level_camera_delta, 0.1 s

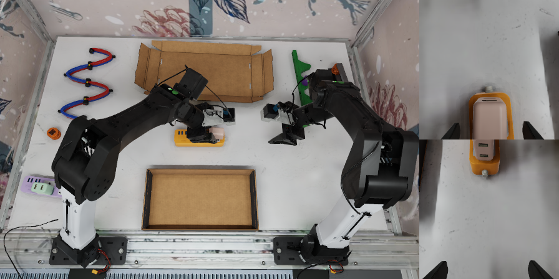R 206 773 353, -62 78 0, 1 0 100, 75. L 32 785 351, 57 82 -3, -6 0 -100, 58. Camera 847, 2 92 38, 100 -2 0

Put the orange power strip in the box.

R500500500500500500501 L497504501500500500460
